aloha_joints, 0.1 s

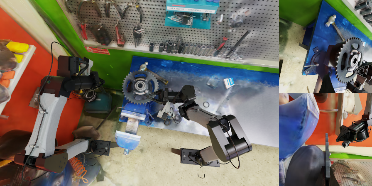R joints 26 101 40 61 -68 -92, 272 -4 205, -6 100 1, -4 -1 100, 6. L joints -2 78 85 -68 25 -28, 307 225 275, 41 -45 -79, 19 -81 55, 0. Camera 48 -1 890, 33 7 -94, 9 -100 -4
[-0.042, 1.366, 1.477, -1.185, 0.440, -0.481, 0.00, 0.456, 1.754, 0.695, 1.071, -1.180, -1.597, 0.06]

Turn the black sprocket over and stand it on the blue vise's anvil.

[-0.042, 1.366, 1.477, -1.185, 0.440, -0.481, 0.00, 0.452, 1.777, 0.678, 1.065, -1.131, -1.600, 0.00]
